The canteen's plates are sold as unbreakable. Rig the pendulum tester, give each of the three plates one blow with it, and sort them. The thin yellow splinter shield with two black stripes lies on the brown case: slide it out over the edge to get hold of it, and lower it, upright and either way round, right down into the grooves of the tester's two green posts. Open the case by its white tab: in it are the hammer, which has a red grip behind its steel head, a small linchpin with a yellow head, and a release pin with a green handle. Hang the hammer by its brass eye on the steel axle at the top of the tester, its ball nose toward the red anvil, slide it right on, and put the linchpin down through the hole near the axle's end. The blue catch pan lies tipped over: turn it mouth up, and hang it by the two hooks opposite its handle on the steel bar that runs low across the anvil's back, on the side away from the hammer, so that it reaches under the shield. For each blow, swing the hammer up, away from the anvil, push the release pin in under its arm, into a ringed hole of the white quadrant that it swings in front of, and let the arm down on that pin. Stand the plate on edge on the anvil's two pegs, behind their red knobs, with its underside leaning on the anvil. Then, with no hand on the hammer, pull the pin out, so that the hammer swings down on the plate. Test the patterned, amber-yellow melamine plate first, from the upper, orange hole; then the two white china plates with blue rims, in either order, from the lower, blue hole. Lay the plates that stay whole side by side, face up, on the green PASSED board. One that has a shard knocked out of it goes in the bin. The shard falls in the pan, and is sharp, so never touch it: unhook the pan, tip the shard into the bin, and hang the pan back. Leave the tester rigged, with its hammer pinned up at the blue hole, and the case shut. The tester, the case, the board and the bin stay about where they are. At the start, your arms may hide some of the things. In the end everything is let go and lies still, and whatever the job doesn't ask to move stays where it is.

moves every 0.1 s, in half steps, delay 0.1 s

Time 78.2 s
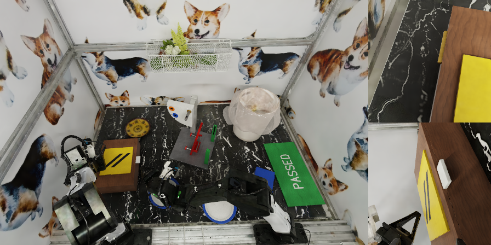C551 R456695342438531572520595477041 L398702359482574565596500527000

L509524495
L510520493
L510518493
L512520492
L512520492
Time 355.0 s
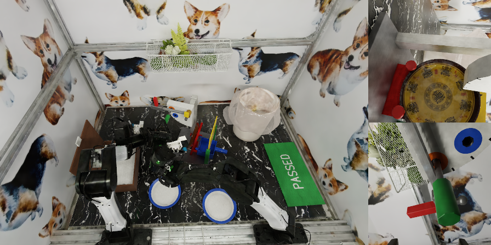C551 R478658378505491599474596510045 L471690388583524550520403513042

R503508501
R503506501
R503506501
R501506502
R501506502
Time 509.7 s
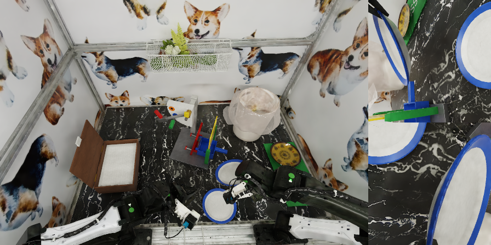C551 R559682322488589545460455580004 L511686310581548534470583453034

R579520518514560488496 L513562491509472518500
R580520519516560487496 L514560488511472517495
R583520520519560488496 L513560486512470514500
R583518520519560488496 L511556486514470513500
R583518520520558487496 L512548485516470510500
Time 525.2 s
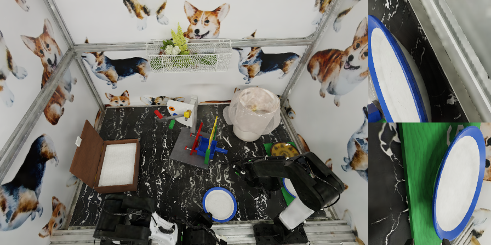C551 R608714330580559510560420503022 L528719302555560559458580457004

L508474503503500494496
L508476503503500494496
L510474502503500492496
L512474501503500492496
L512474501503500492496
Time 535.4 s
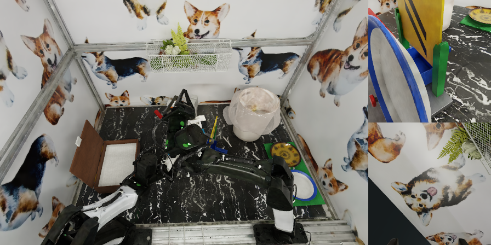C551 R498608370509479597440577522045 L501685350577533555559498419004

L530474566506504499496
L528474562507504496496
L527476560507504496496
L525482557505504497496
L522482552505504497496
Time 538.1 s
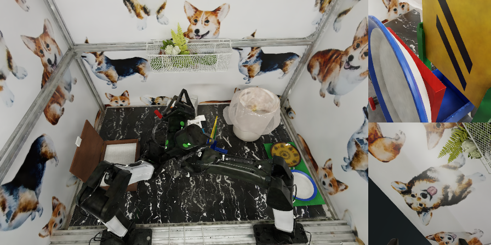C551 R498608370509479597440577522045 L509687371577531555558499419004

L503490505
L503492505
L503492505
L503492505
L503492505
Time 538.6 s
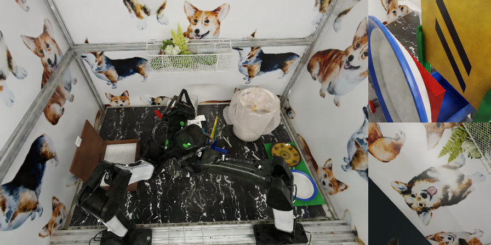C551 R498608370509479597440577522045 L509687371578531555558499418004

L503494505
L503494505
L502494504
L501494502
L501496502
L501496502
L501496502
L501496502
L501496502
L501496502
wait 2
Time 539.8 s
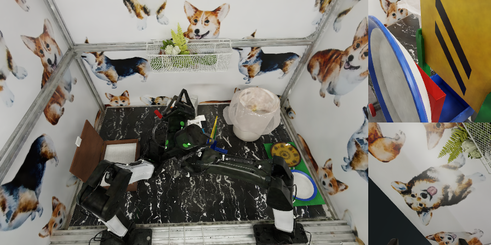C551 R498608370509479597440577522045 L509686372578529555557500418004

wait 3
L498506501
L499512503
L497518504
L496520502502500499496
L496520500
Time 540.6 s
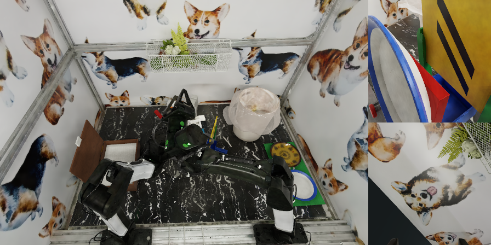C551 R498608370509479597440577522045 L509688373578529555557500418004

L495522498
L495526496
L494532492499500503496
L494528489
L494522489
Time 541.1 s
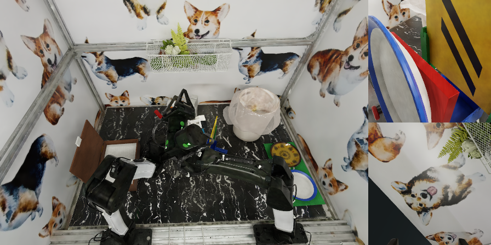C551 R498608370509479597440577522045 L509690374579527555557502418004

L495518491
L495518491
L494518489
L494518489
L494520489
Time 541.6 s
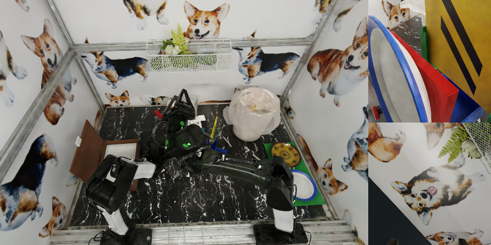C551 R498608370509479597440577522045 L509689374579526556557503418004

L494520489
L494520489
L494520489
L494520489
L495518491
L497512495
L499506498
hold
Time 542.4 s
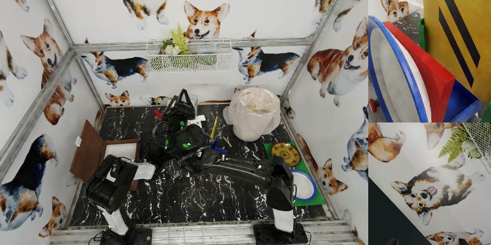C551 R498608370509479597440577522045 L509692373578528555557502418004

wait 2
L500502500500498500514
L500502500500498500514
L500502500500498500512
L497508499
L498512496
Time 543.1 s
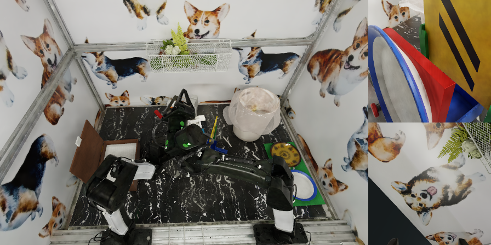C551 R498608370509479597440577522045 L509690373579526556557503418017

L498514496494498501500
L498514496492498502500
L498514496492498502500
L498516496492498502500
L498516496492498502500
L498516496492498502500
L498516496492498502500
L487512489492498502500
L476508481493498504500
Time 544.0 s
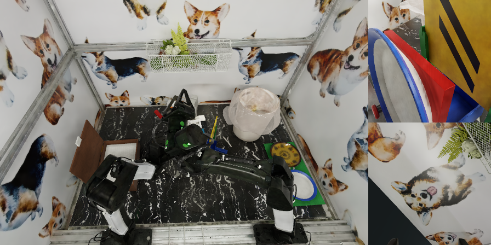C551 R498608370509479597440577522045 L509690373579526556557503418017

L466502473495498503500
L461484473
L460474476495502496500
L458474476491502491500
L457478486479502482505
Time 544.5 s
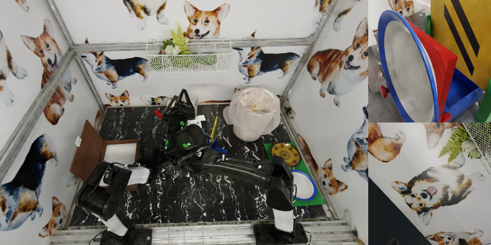C551 R498608370509479597440577522045 L500689370577527558560501420017

L457482491471500475505
L461482498463500467508
L462482497457500466506
L466480500457500464508
L471478504456498462505
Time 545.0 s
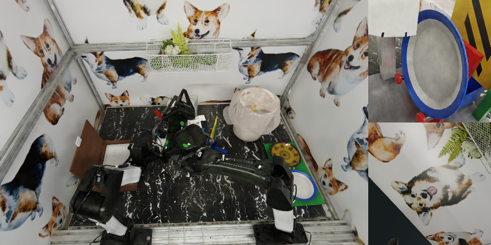C551 R498608370509479597440577522045 L490688371578525557562476425029

L476474510457498464505
L479476516455498465500
R491518505496500493500 L481484519453496466507
R482536509493500486500 L481496519449496468505
R471562513490502476500 L483506515450496469505
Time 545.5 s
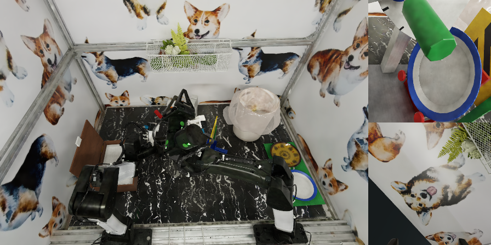C551 R497609370508479598441578521045 L484685375580522556558447438038

R460586519488502468500 L485504515455496474500
R459598521487502466500 L489502513460498476500
R461606520484504461500 L490500512463498476500
R467604519486504460500 L489502514464496478500
R471598517487504462500 L489504513464496478500
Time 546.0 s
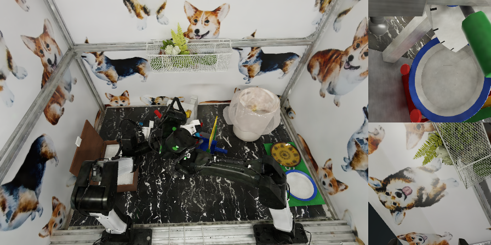C551 R490623373505485599457589516045 L481686378581523554551427455040

R475602517487504462500 L489502514465496480500
R477606516486504460500 L488502515464496478500
R480604517485506463500 L489502513465498480500
R483606515486506460500 L487504514462496479500
R488608515486506460500 L487504514461496477500
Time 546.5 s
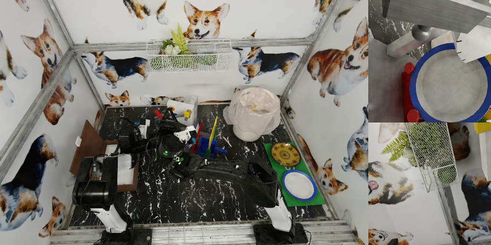C551 R484640375503491600477597509045 L478687382581524554544415471040

R494598514488506464500 L490504512464498478500
R498596513487506466500 L487506514460496476500
R500590513488506468500 L485506515458496475500
R506570511491506473500 L488502511467498479500
R507568510492508475500 L489502510467498481500
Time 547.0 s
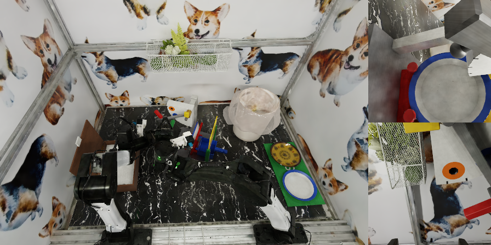C551 R481655376502497600495600503045 L474689385581524553534406492040

R510564511492508477500 L492502506470498482500
R510562511493508479500 L493502508471498483500
R512560510492506480500 L493502508474498484500
R514552509493506481500 L495500507479500486500
R515546508494506485500 L496498505483500489500
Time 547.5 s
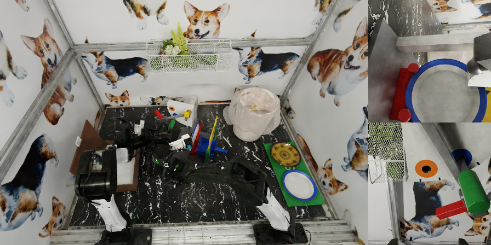C551 R480662376502500600505600500045 L472690387582525552526404505040

R514542509495506487500 L497498504486502489500
R514544509495506487500 L499496503486502491500
R514544509495506487500 L497496504489502492500
R514542509495506487500 L497496504489502492500
R514536509496506488500 L498498501490502494500
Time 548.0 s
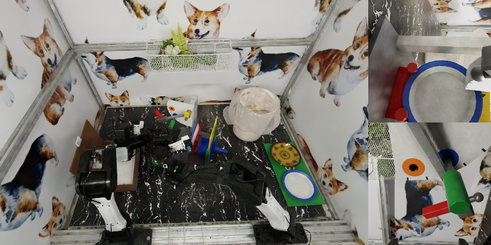C551 R480666376502502600510600498045 L472690387582524551522403510040

R515530508497506490500 L501496502493502495500
R515524508498506492500 L501496502494502497500
R515522508499506494500 L501496502494502497500
R515522508499506494500 L501496502495502498500
R515522508497506495500 L501496502
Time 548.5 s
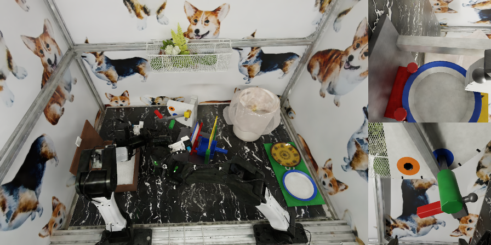C551 R480667376502502600512599498045 L471690387582524551521403512040

R515522508498506496500 L501496502
R515520508498506496500 L501496502
R515520508498506496500 L501494502
R515520508498506496500 L500496500
R515520508498506496500
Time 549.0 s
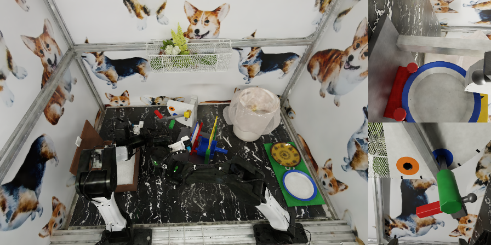C551 R480667376502502600512599498045 L471690388582525551521403513040

R515520508498506496500
R515520508498506496500
R512518505499506498500
R511514503499506498500
R509508504
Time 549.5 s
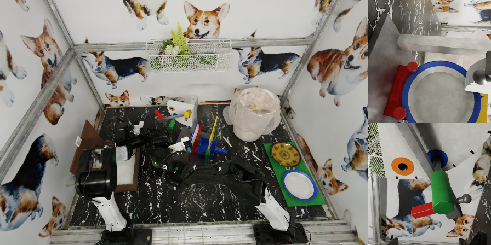C551 R480670376502503600514599497045 L471690388583525550521403514040

R509502504
R507500505
R507500505
R506500503
R506500503
R506500503
R506500503
R506500503
R506500503
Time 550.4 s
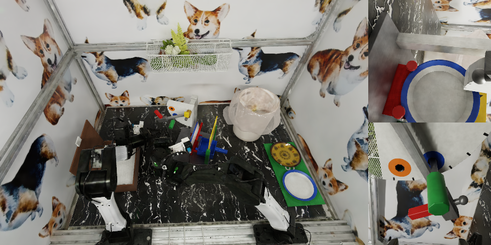C551 R481670376503503600515599497045 L471690387583525550520403514040

R505500504
hold
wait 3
R504500512
R510500524502500504500
R514502536
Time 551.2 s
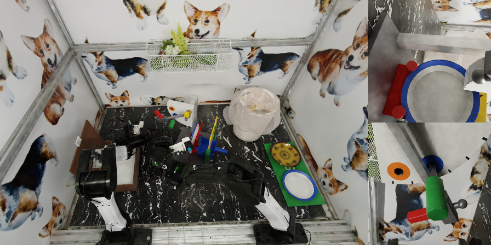C551 R482670378505503600515599496045 L471690387583525550521403514040

R511502539
R505500527502494504500
R497498520504492503500
R494496514504490503500
R495496516504492503500
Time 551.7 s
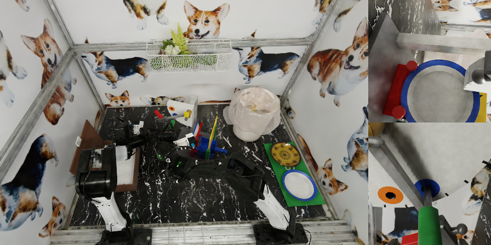C551 R486671384507502600513599497045 L471690388583525550521403514040

R497498515502492499500
R497498515502494499500
R496498513502494499500
R494498510502494499500
R493496508502492499500
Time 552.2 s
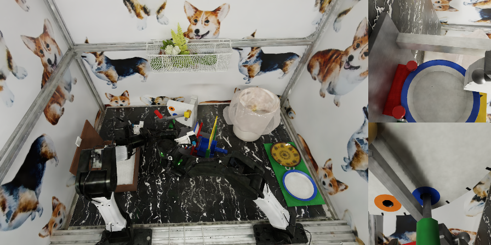C551 R487671387507502600512599497045 L471690387583525550521403514040

R493494508502494499500
R493494508502494499500
R492494506502494499500
R490494503502494499500
R489492501502494499500
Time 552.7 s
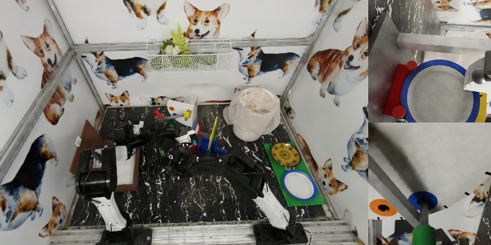C551 R488672389507502600512599497045 L471690387583525550521403514040

R489492501502494499500
R489492501502494499500
R491492500502494499500
R491492500502494499500
R491492500
R491492500
R491492500
R493492499
R496494500
R497494499
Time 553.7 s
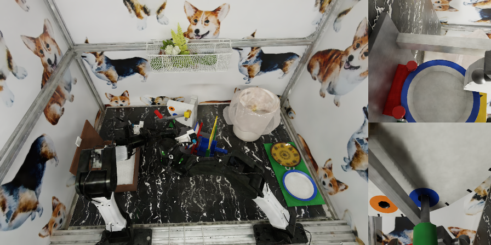C551 R487671389504502600513599498045 L471690388583525550521403514040

R497494499
R497496499
R500496500
R500496500
R500496500
R500496500
R500496500
R500496500
R500496500
R500496500
R500496500501500502460
R500496500501500502460
R497494495496500502475
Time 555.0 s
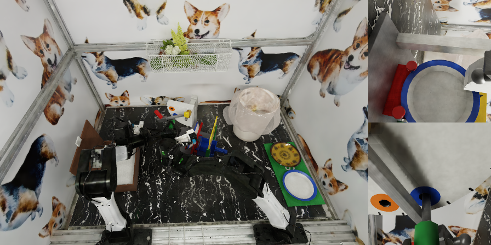C551 R486671389504501600512599499018 L471690388583525550521403514040

R497496490492500502482
R494496480494500501482
R492496472494500501482
R487496457
R479496439
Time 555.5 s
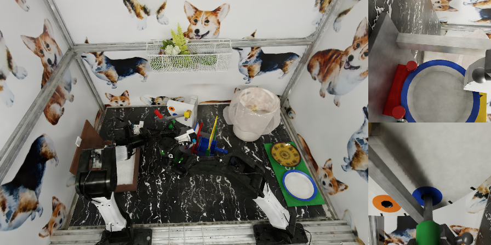C551 R486671389504502600510599497018 L471690388583525550521403514040

R475498425
R474496419
R476498424
R479498434
R483486446
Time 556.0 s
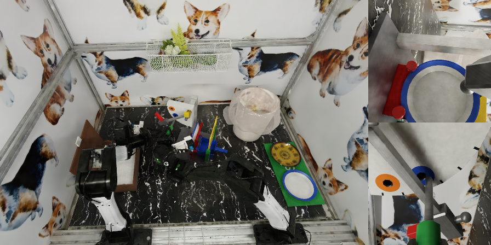C551 R484675379507505600516599494018 L471690388583525550521403514040

R480468456503496510490
R476464458504494512490
R476464458502492512490
R476464458502492512490
R477464460502492512490
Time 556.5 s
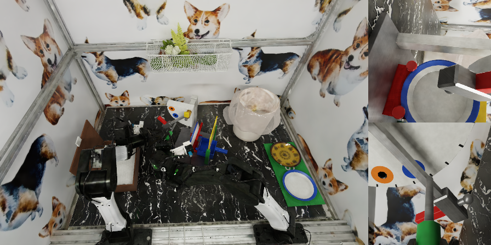C551 R482675374506505600516598494018 L471690388583525550521403514040

R485462472504496512490
R495462482503498510490
R501462488503500510490
R501462488503500510490
R501464488503500510490
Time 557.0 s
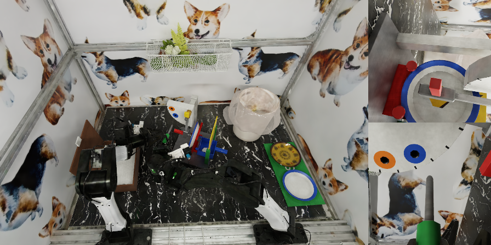C551 R480675372504505600516599494018 L471690388583525550521403514040

R501462488503500510490
R501462488503500510490
R501462488503500510490
R501462488503500510490
R501462488503500510490
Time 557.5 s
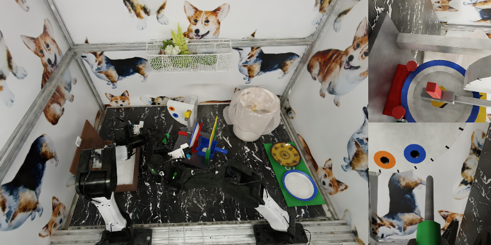C551 R480675372504505600516599494018 L471690388583525550521403514040

R499464489503500510490
R500472491502500508490
R500484496
R501494497
hold
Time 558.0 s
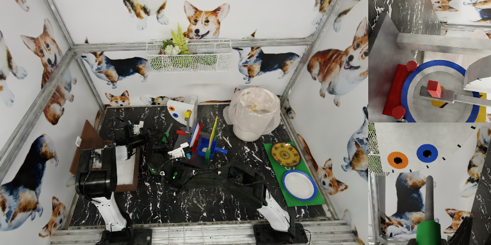C551 R480671371503504600512599495018 L471690388583525550521403514040

hold
hold
hold
hold
hold
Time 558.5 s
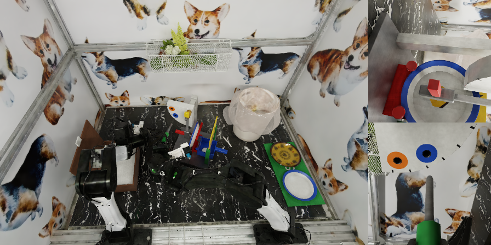C551 R480671371503505600512599495018 L471690388583525550521403514040

R500496500
R501496502
R501496502
hold
hold
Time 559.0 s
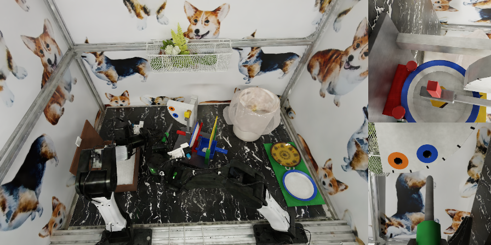C551 R480671370503504600512599495018 L471690388583525550521403514040

hold
hold
hold
hold
hold
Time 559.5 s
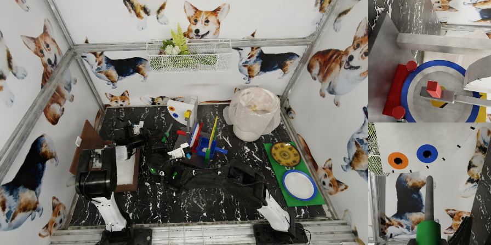C551 R480671370503504600512599495018 L471690388583525550521403514040

hold
hold
hold
hold
hold
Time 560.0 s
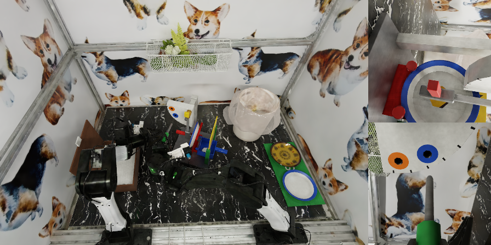C551 R480671370503504600512599495018 L471690388583525550521403514040

hold
hold
hold
hold
hold
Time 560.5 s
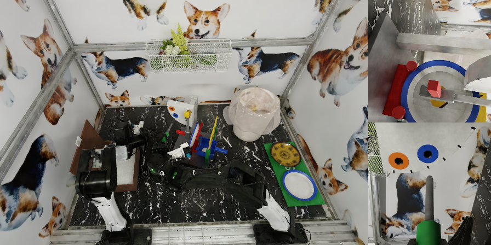C551 R480671370503504600512599495018 L471690388583525550521403514040

hold
hold
hold
hold
hold
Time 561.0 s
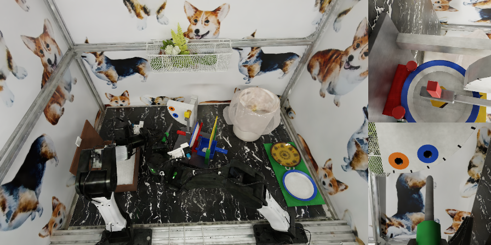C551 R480671370503504600512599495018 L471690388583525550521403514040

hold
hold
hold
hold
hold
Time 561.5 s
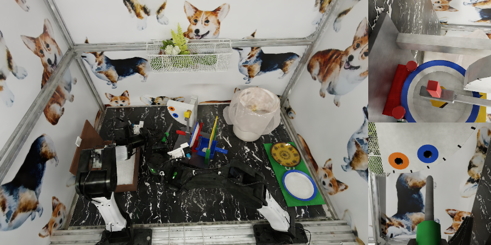C551 R480671370503504600512599495018 L471690388583525550521403514040

hold
hold
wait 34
R504496498500494500490 L519504501503500496500
R508492498499486498490 L537508501503500492500
R513490495501478497490 L556514503503500489500
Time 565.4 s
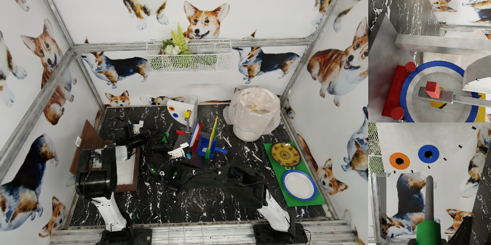C551 R480669370502504600511599496018 L472689388583523551520403511040

R514492493499470494490 L570526500500500487500
R510498497499470494490 L569526503501498484500
R506504499499470494490 L565518507502496483500
R498510501499476494490 L558510513505496484500
R493520499498482492490 L553506515507496483500
